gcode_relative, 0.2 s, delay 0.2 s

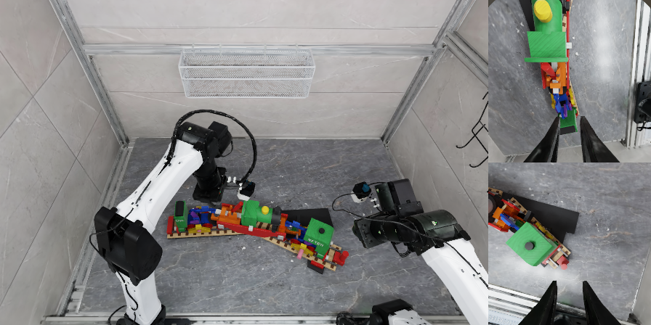R 215 -258 206, 44 9 -90, 31 -95 6, 33. L 291 137 226, -3 -12 -99, -98 19 1, 27. Camera -120 65 888, 64 -1 -77, 0 -100 1

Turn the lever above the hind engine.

T1 G91 G1 X1.4 Y-0.2 Z5.2 A0.0 B0.9 C2.2 S33.7
T2 G91 G1 X0.0 Y0.0 Z0.0 A0.0 B0.0 C0.0 S27.3
